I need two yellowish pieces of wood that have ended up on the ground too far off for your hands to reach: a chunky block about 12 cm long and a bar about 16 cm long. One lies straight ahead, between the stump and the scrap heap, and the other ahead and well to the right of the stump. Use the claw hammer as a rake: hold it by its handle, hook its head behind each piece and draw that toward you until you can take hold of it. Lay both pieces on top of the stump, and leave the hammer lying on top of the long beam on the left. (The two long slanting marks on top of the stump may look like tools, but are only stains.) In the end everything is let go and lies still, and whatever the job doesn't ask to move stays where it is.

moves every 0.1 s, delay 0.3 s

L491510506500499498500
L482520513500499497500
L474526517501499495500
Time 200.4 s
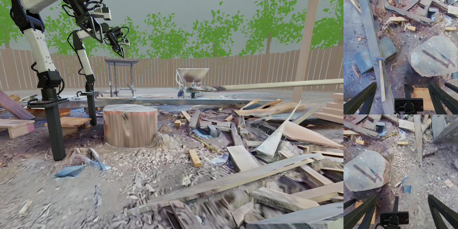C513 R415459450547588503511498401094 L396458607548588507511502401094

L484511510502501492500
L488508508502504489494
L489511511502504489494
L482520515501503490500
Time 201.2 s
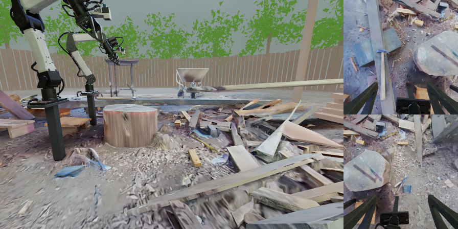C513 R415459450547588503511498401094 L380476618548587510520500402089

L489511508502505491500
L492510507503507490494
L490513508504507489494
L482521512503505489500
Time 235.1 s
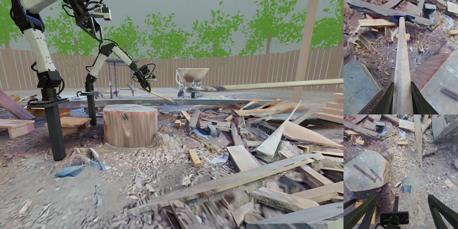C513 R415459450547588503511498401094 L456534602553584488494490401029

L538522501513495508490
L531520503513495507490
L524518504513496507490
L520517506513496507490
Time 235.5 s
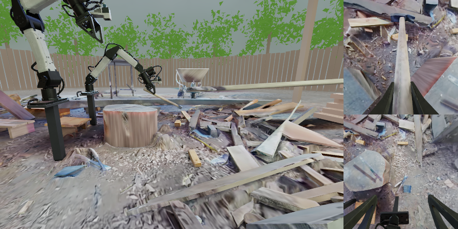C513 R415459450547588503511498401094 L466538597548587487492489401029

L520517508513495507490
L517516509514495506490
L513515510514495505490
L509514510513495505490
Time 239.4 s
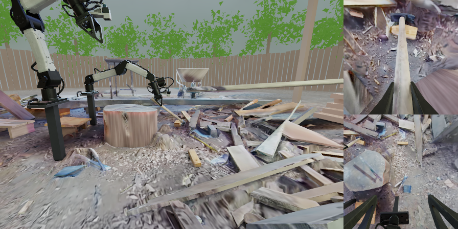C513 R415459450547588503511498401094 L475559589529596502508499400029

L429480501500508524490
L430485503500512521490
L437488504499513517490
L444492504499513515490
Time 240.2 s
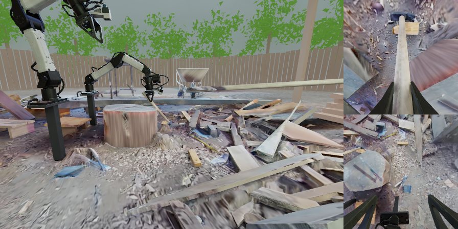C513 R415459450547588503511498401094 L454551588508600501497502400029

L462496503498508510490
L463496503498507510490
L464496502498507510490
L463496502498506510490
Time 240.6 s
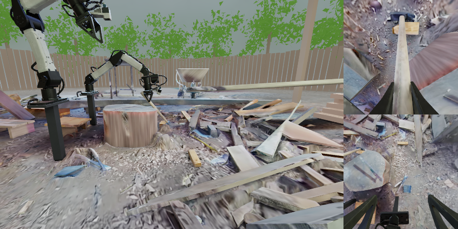C513 R415459450547588503511498401094 L451552590508600501491502400029

L465496502498505510490
L468495501498504510490
L470495500498503510490
L471496500498503510490
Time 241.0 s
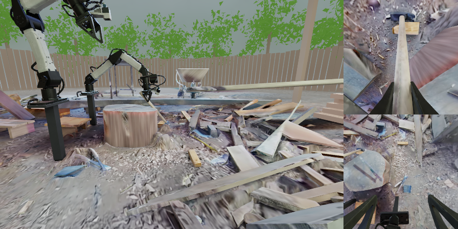C513 R415459450547588503511498401094 L449552590508600501487502401029

L471496500498502510490
L471496500498502510490
L473496499498502510490
L478497499498501509490
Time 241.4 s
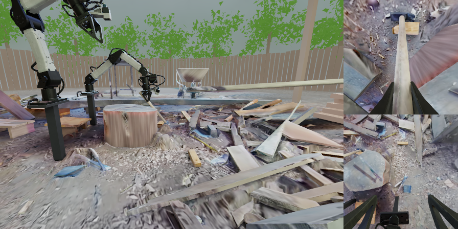C513 R415459450547588503511498401094 L448552591508600501486502401029

L482498499499501508490
L485500499499500506490
L487501499500500505490
L490502499500500504490
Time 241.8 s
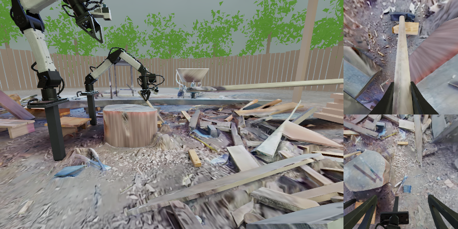C513 R415459450547588503511498401094 L445550591505600500484501401029

L493503500500500504490
L495503500
L495503500
L495503500
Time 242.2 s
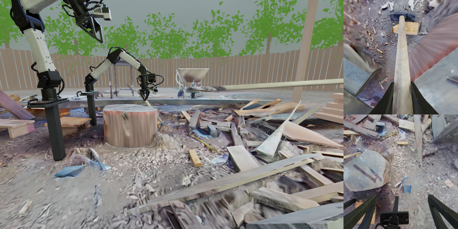C513 R415459450547588503511498401094 L443550591503600499484500401029

L495503500
L495503500
L495503500
L496503500
L496503500
L497503500
L499504500
L499504500
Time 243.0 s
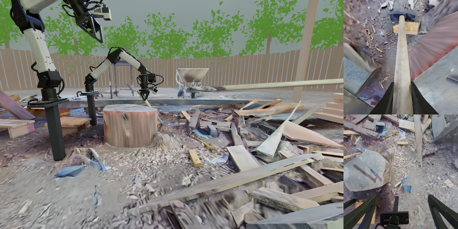C513 R415459450547588503511498401094 L442549591501600499484500401029

L499504500
L500504500
L500504500
L500504500
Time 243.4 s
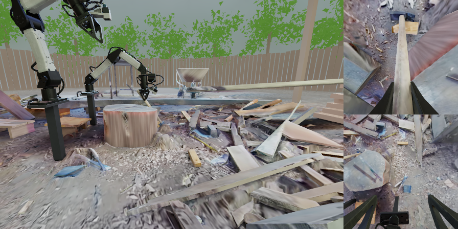C513 R415459450547588503511498401094 L442549591501600499484500401029

L500504500
L500504500
L500504500
L512499498
L524495496
L531476496
L534460496
L523442497500499495490
L512425498500499493490
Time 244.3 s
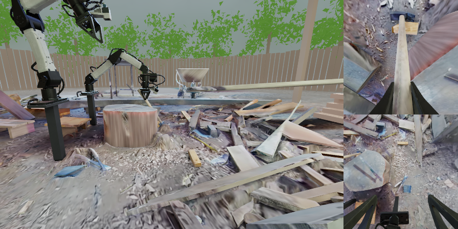C513 R415459450547588503511498401094 L445547591496600499484499401029

L500419496500498489490
L493413495501497486490
L500424495501497484490
L507434490501494475490
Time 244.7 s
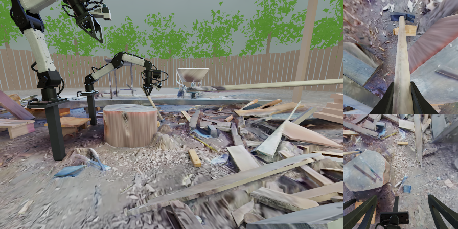C513 R415459450547588503511498401094 L447537591491600499484498401029

L512450485502492467490
L512460481502490462490
L521459480503490457490
L534454480503488451490
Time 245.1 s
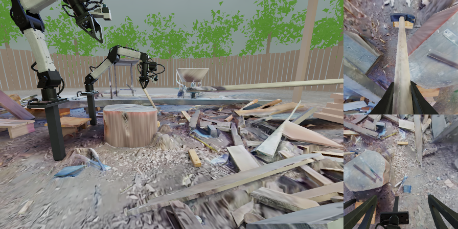C513 R415459450547588503511498401094 L438524589494600499488499401029

L544450482503487446490
L542447478503486443490
L537447474503485443490
L531449470502486446490
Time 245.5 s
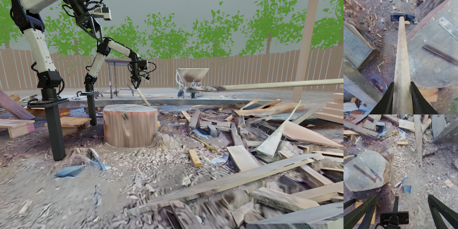C513 R415459450547588503511498401094 L426523582507600502494503400029

L530450467500487449490
L530450467498487450490
L529450467497486452490
L528449467496486453490
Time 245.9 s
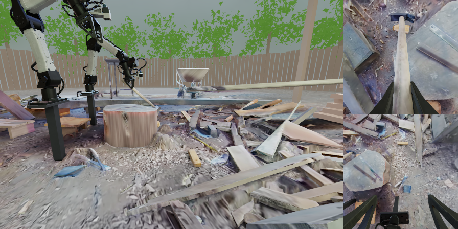C513 R415459450547588503511498401094 L418523573527596509499510400029

L527448466495486454490
L534447475494486457490
L530448472492487458490
L524451466491489459490
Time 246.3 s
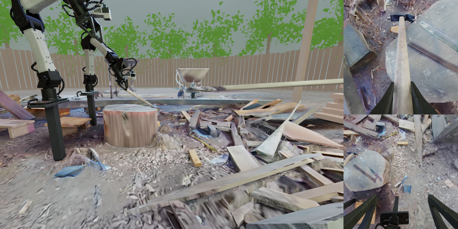C513 R415459450547588503511498401094 L410525564539591515503515401029

L516453460491489459490
L523452469490489461490
L522453471489487461490
L519454471489485460490
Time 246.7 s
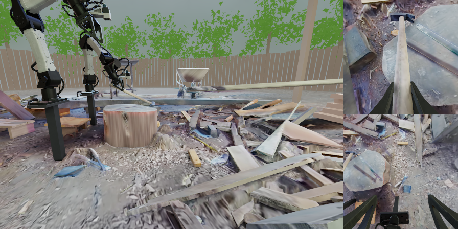C513 R415459450547588503511498401094 L404526556548586518505518402029

L513455469490484459490
L518456473490485462490
L515461474490485464490
L512466475491484465490
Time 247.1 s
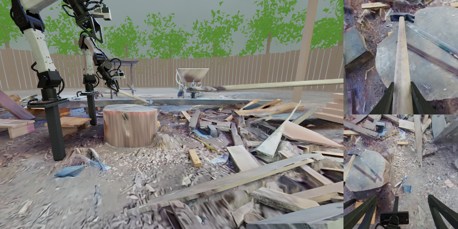C513 R415459450547588503511498401094 L398525547555581518507517402029

L507469471492483464490
L511465474491486466490
L514471474490486467490
L516477476489486468490
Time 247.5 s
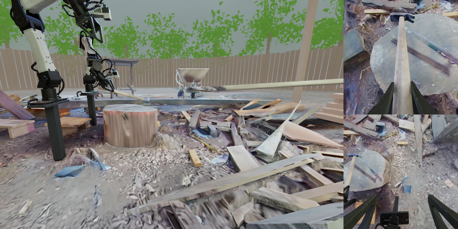C513 R415459450547588503511498401094 L392527540561576520511516402029

L513486476491486469490
L513496481492489473490
L518501484491491476490
L524503488490492477490
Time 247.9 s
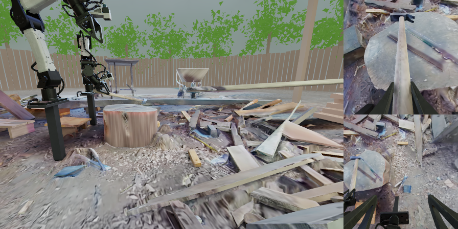C513 R415459450547588503511498401094 L387532533564573522518514403029

L525496487490493477490
L522500489491495480490
L520503491491496483490
L518506492492497485490
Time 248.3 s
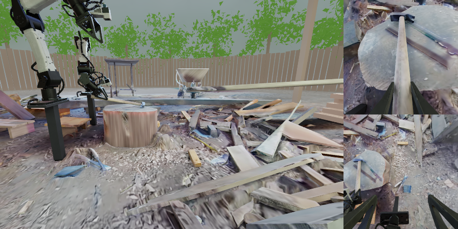C513 R415459450547588503511498401094 L386540531566571524522512403029

L515507494493497488490
L513506496494498490490
L511506497495498491490
L510506498496499492490
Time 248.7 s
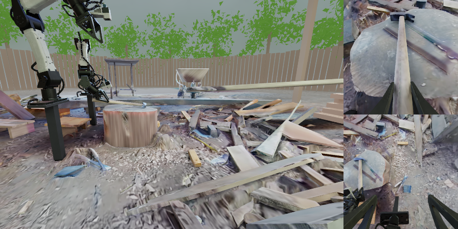C513 R415459450547588503511498401094 L389544529569568524525508403029

L509507499496499492490
L508507500497500493490
L507508500497500494490
L506508501497500494490
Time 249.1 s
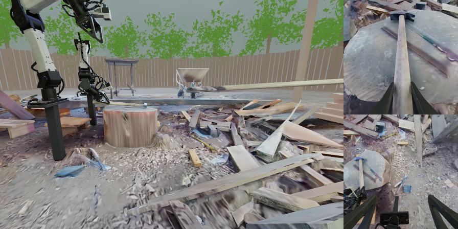C513 R415459450547588503511498401094 L390546529571567523526505404029

L505506501497500495490
L505504501498500495490
L504502501498500496490
L505502501498500496490
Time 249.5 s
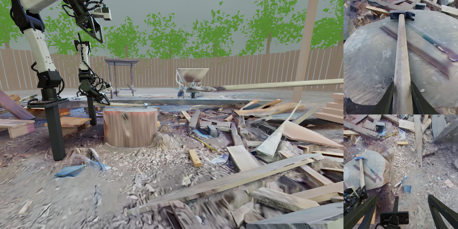C513 R415459450547588503511498401094 L390548528572566523527504404029

L504502502498500496490
L504501501498500496490
L504501501498500496490
L504500501499500496490
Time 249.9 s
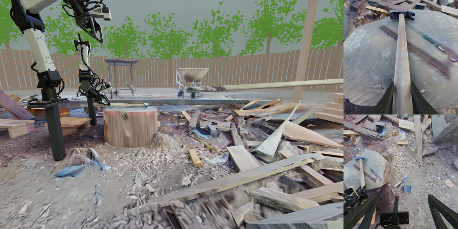C513 R415459450547588503511498401094 L390548528572565522527504404029

L504499501499500497490
L503498500
L503497500
L502496500
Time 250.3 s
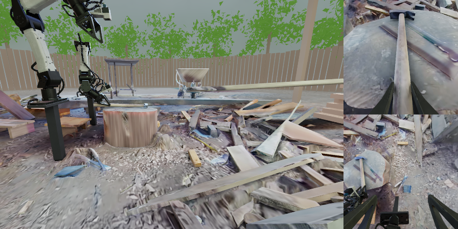C513 R415459450547588503511498401094 L391549529573564521526502404029

L502497500
L501497500
L501497500
L501497501
L501497500
L501497500500500498534
L501497500500500498534
L501498500500500499529
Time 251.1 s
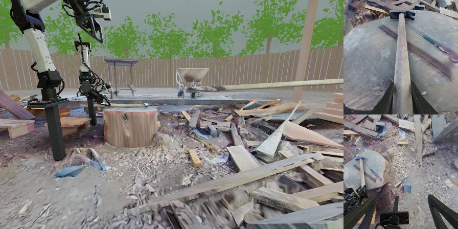C513 R415459450547588503511498401094 L391549529574564521526501404029

hold
L498502498
L498502498
L498502498
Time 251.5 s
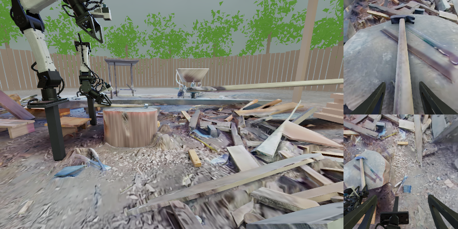C513 R415459450547588503511498401094 L392548529575562522526503404061

L499478498
L499455498
L513443508494496503500
L525444520492492505500
L533468530493490508500
L532489529494491510500
